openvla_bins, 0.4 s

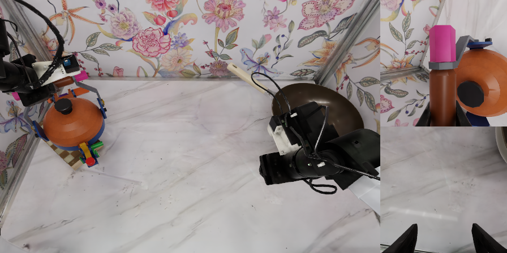R 215 106 562, -7 27 96, 98 -14 11, 70. L -357 -107 583, 2 -6 100, 39 92 5, 25. Camera 696, 1 -58 -81

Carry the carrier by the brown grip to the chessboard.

128 128 128 128 128 128 191 94 125 134 127 122 121 0
